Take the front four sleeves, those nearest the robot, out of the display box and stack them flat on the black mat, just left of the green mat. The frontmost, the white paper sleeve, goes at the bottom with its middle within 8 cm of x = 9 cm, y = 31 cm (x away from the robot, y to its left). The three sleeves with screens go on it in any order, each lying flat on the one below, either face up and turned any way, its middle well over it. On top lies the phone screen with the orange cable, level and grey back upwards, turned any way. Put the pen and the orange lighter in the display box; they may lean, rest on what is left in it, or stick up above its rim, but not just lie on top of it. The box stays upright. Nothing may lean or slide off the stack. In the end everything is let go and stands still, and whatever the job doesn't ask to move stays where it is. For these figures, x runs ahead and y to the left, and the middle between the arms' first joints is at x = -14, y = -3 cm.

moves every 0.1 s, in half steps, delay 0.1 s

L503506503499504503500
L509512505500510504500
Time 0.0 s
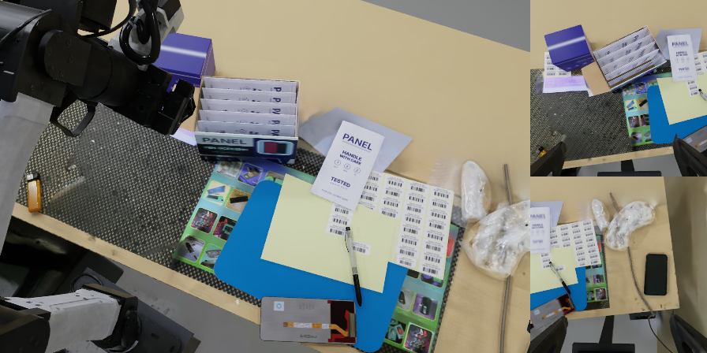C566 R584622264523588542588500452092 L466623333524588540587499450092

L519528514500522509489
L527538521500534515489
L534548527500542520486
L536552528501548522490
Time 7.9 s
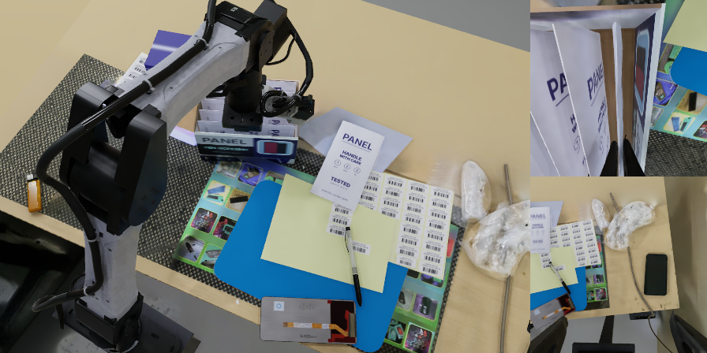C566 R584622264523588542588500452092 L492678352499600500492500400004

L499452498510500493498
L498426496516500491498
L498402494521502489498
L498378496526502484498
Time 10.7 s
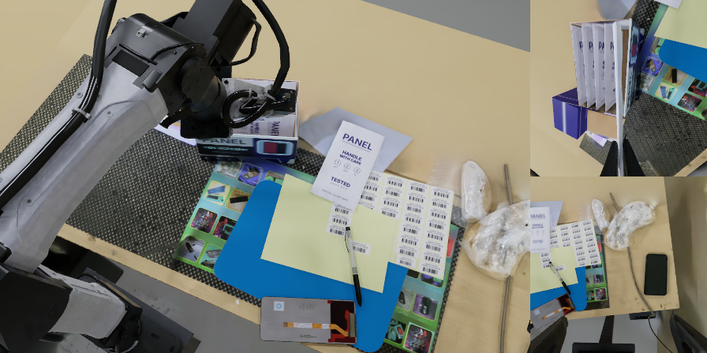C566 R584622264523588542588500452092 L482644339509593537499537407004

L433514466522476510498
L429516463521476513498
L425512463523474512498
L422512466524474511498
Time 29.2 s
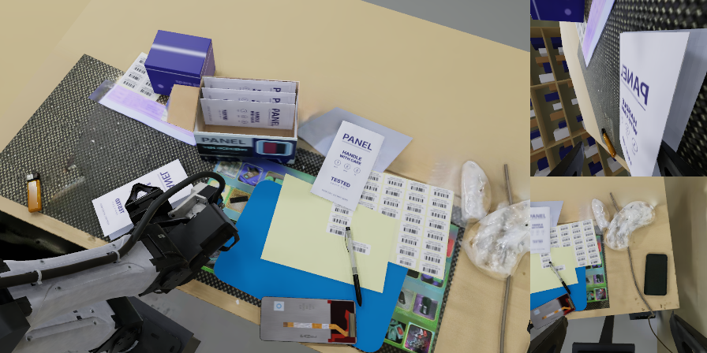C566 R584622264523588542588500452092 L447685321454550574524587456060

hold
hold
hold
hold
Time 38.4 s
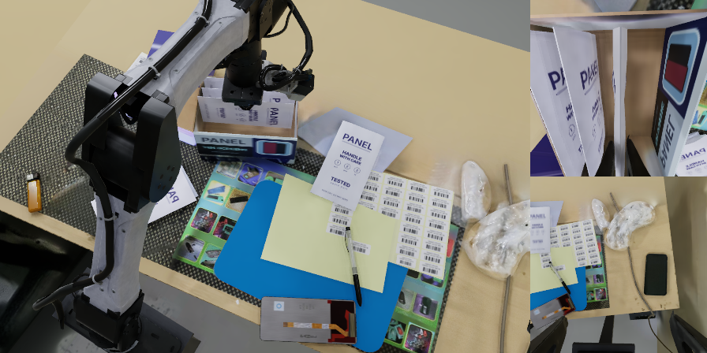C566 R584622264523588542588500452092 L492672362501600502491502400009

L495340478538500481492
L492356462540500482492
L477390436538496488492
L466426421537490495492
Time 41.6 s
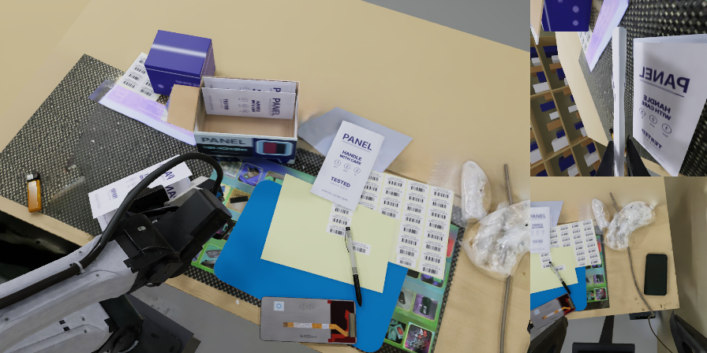C566 R584622264523588542588500452092 L448678321459556572523583448009

L488514498515490500492
L488512498515492500492
L490510498514494498492
L489510496513494499492
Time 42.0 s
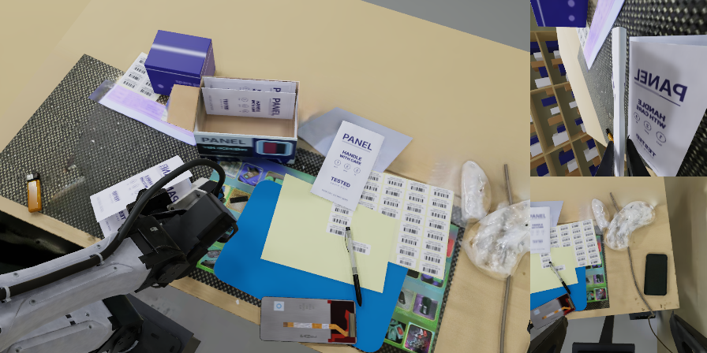C566 R584622264523588542588500452092 L448681321456554572524584452009

L489510496511494500492
L489506496511496500492
L489500496511496500492
L489496496511498500540
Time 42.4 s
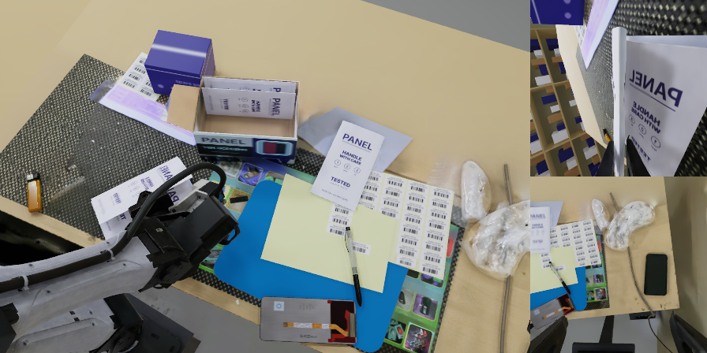C566 R584622264523588542588500452092 L447683321455553572524585453009

L492496497511498500540
L492496497510498498538
L491496495508498499514
L494496496508498499506
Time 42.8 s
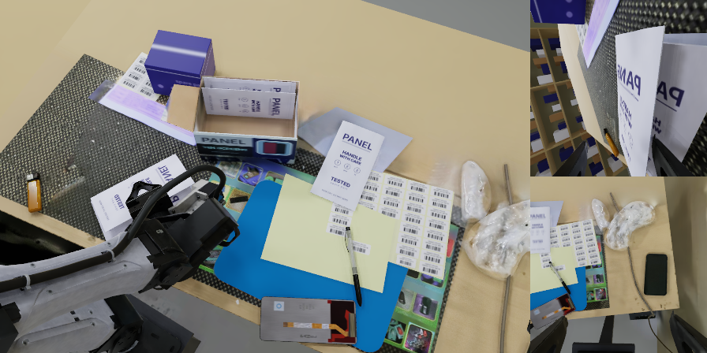C566 R584622264523588542588500452092 L447683321454551573524586454057

L497494499506498498500
L497496499
hold
hold
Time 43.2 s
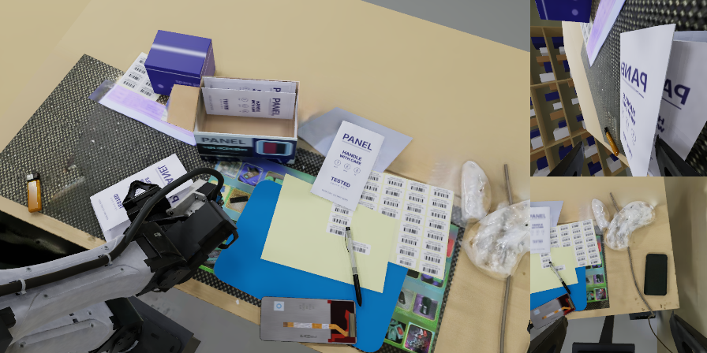C566 R584622264523588542588500452092 L447682321454550574525587457060

hold
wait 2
L503502492
L510502483
L525494476498502496500
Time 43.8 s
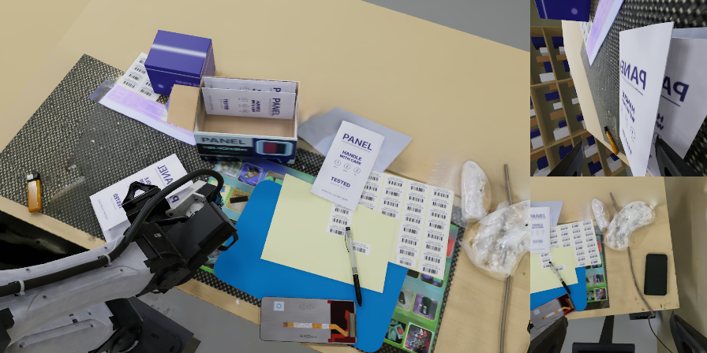C566 R584622264523588542588500452092 L446683320454550573523587456060

L541482478500502491500
L559460505498504479489
L567448528489508474489
L566438547476516475482
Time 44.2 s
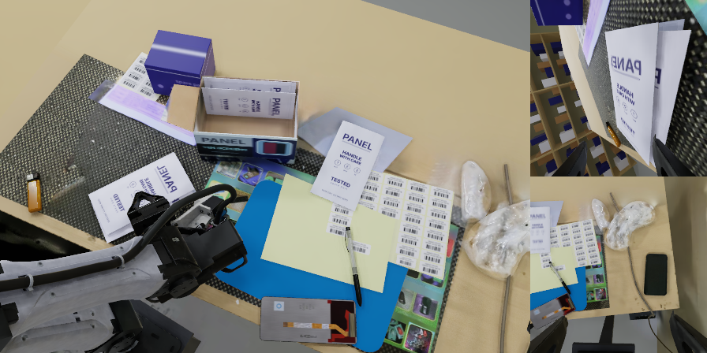C566 R584622264523588542588500452092 L450680316456552573521585452053

L562432556462526484487
L561436561454534490484
L567438563450542491489
L572456565452544490490
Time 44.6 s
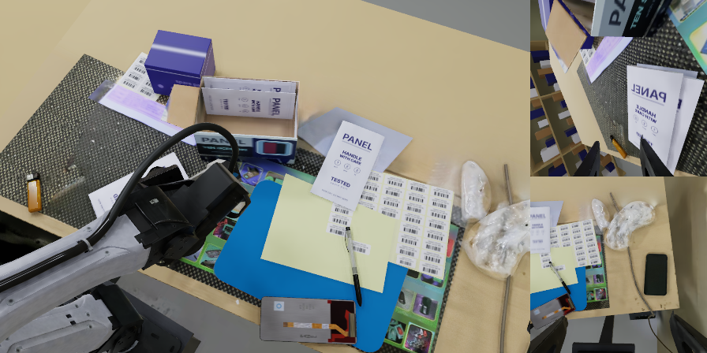C566 R584622264523588542588500452092 L457669326466566567527575440030

L576472565454544490495
L566486552463538490500
L566490556467536488500
L568490562468534486500
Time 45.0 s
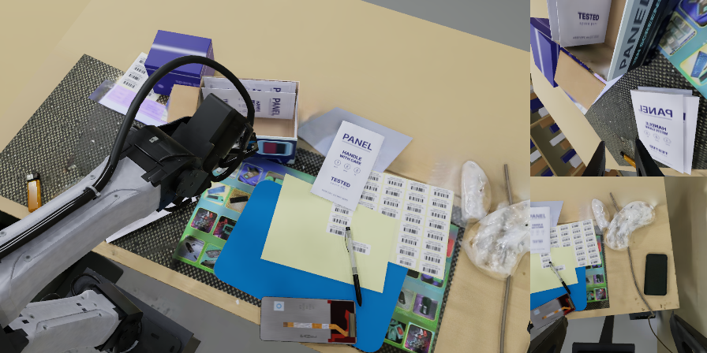C566 R584622264523588542588500452092 L466664336478581554518558421023

L567490564471530484500
L568492566471530484500
L569490568469530483500
L566490567473528483500
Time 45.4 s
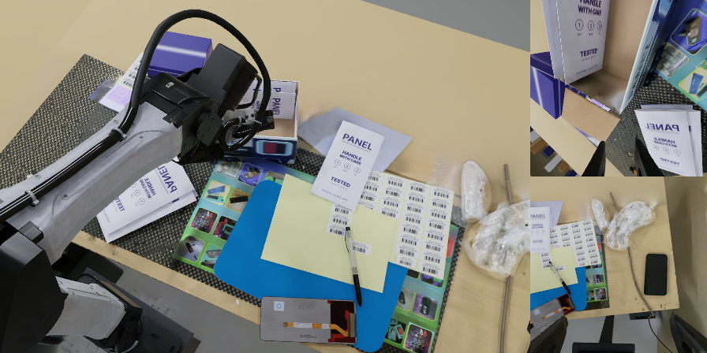C566 R584622264523588542588500452092 L473664345485589543513545412023

L569490568474530481500
L570490570472530482500
L567490569474528481500
L566496567474528481500
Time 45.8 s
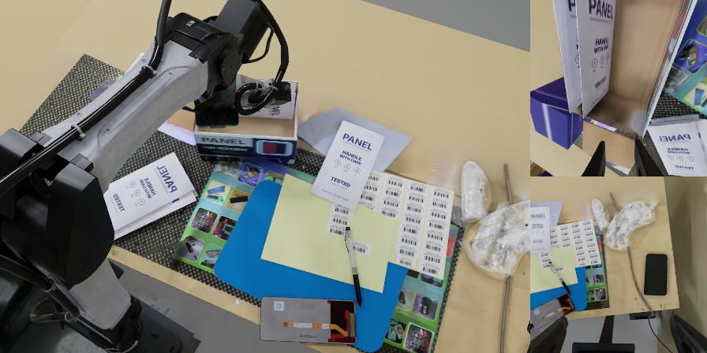C566 R584622264523588542588500452092 L481663356492595530505531405023

L561498561477526482500
L556500558480524480500
L545500544486518482500
L537508534487514486500
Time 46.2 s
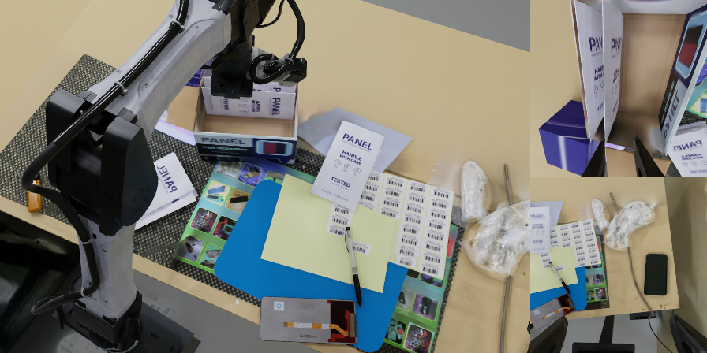C566 R584622264523588542588500452092 L488663364498598518497518402023

L532514528488512488500
L526520526488512488500
L522520521489510490500
L520516520489508490500
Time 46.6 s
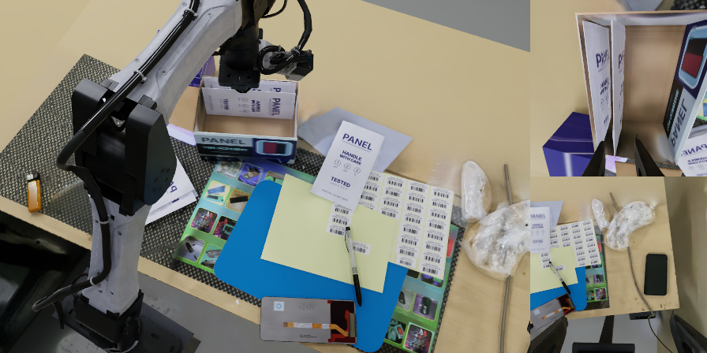C566 R584622264523588542588500452092 L491666368499599511494511401023

L518516516492508491500
L515518513494506492500
L513520510494506492500
L511516510494504492500
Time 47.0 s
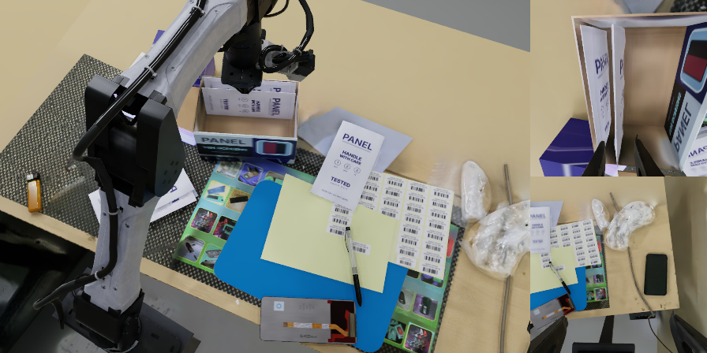C566 R584622264523588542588500452092 L491667368499600509493509401023

L510514509494504492500
L511510510496504491500
L510506509498504490500
L510504509498504490500
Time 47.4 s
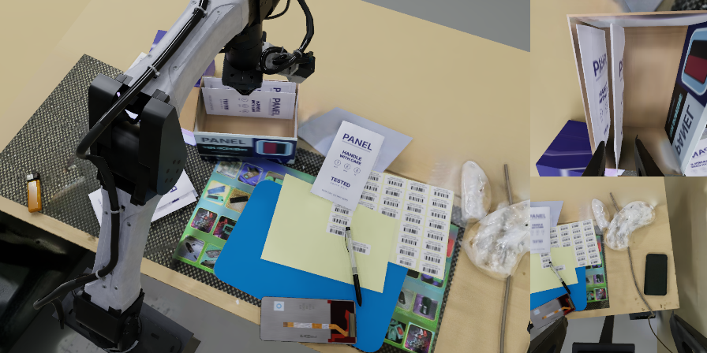C566 R584622264523588542588500452092 L492669369499600508493508401023

L509504507496504491500
L509504507497504493500
L509504505499504494500
L504502500
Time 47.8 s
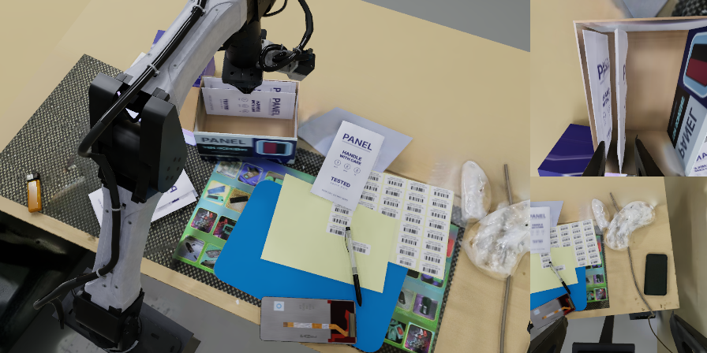C566 R584622264523588542588500452092 L492669370502600507492507401023

hold
hold
hold
hold
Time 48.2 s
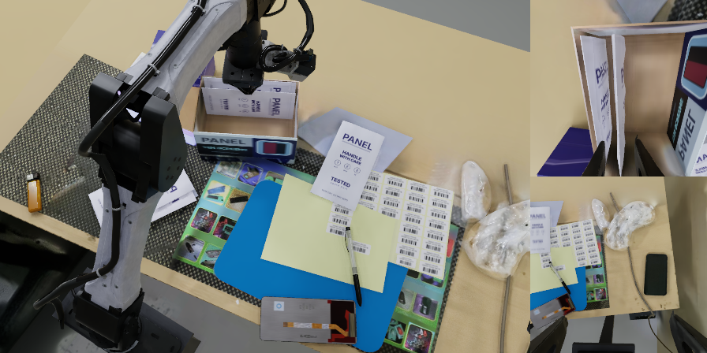C566 R584622264523588542588500452092 L493669369503600506490506401023

L498506501499498503500
L501512502
L501516502
L501522502497498503500
L498528501493498505500
L497530499493498505500
L499528498493498505500
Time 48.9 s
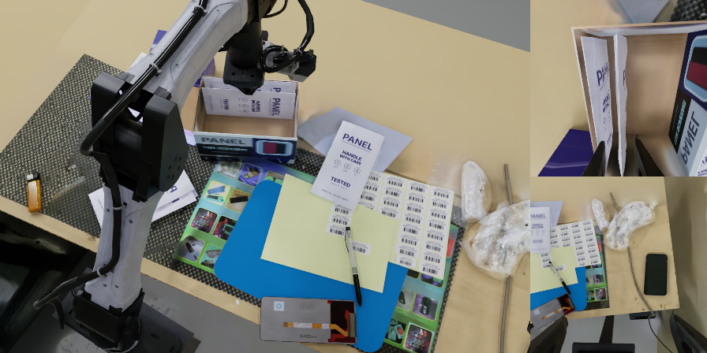C566 R584622264523588542588500452092 L493672370503600505490505401023

L497522499495498504500
L497524499495498504500
L499528498493498505500
L497530497493498505500
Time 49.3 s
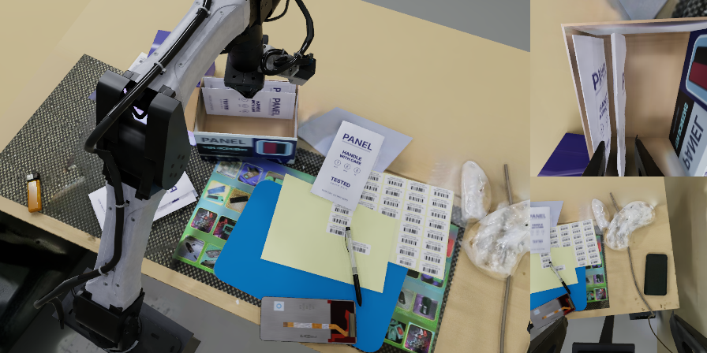C566 R584622264523588542588500452092 L493674370502600503490503401023

L497528499493498505500
L497522499495498504500
L497520499495498504500
L497514499
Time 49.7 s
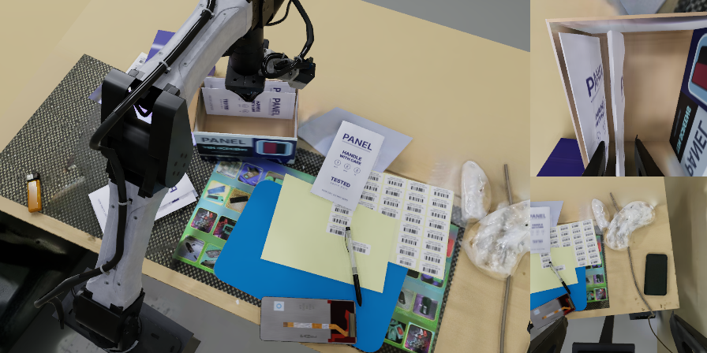C566 R584622264523588542588500452092 L493676369501600501490501400023

L499512498
L497508499
L497508499
L499508498
L500508500
